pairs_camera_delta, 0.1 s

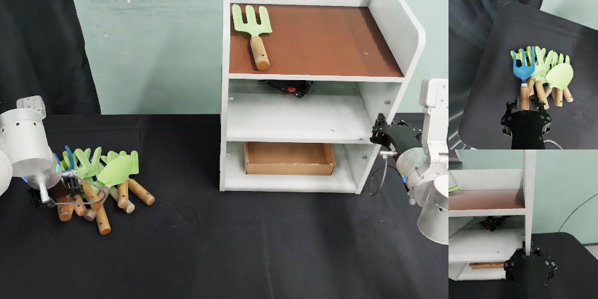R 310 -56 761, 0 -56 83, 100 2 1, 11. L -324 96 788, -17 40 90, 92 -27 29, 37. Camera 719, 3 -69 -72

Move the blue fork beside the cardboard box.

R: rotation rx=+0.0 ry=-0.1 rz=+0.0 grip=-11 | L: position x=+0 y=+3 z=+6 rotation rx=-0.1 ry=+0.0 rz=+0.0 grip=+1
